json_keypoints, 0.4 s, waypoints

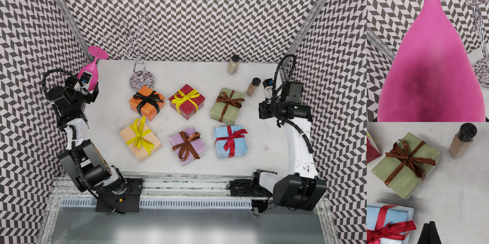R 295 -307 229, 58 15 -80, 25 -97 0, 0. L 393 437 272, 98 -9 -17, -16 -84 -52, 81. Camera -184 20 1004, 46 0 -89, 1 -100 0
{"right": {"points": [224.8, -324.8, 325.0, 292.3, -297.3, 229.2, 297.3, -316.7, 229.2]}, "left": {"points": [274.7, 447.3, 292.4, 384.4, 394.9, 246.2, 400.6, 479.4, 298.3]}}

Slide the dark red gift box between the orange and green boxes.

{"right": {"points": [214.7, -323.6, 328.0, 280.4, -292.7, 232.0, 286.4, -311.8, 232.0]}, "left": {"points": [243.7, 443.2, 310.7, 333.5, 407.4, 224.9, 367.0, 473.6, 286.5]}}
